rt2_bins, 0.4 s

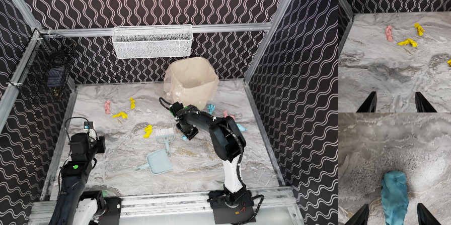R 344 -141 26, 13 -17 -98, -80 -60 0, 61. L 278 302 163, 81 0 -58, 0 -100 0, 51. Camera -137 -6 974, 55 -3 -83, -6 -100 0

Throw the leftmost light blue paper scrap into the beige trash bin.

0 128 128 127 128 127 127 114 128 128 128 128 128 128 116
